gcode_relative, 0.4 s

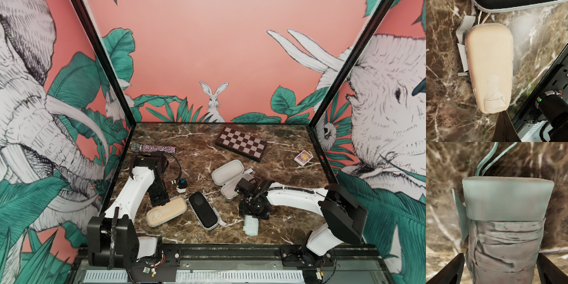R 159 -100 19, 0 1 -100, -12 -99 -1, 80. L 174 282 116, -13 -6 -99, -91 -40 14, 0. Camera -129 87 894, 63 -2 -78, 0 -100 2

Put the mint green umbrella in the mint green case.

T1 G91 G1 X0.1 Y-0.3 Z0.3 A0.2 B-0.1 C-0.2 S19.6
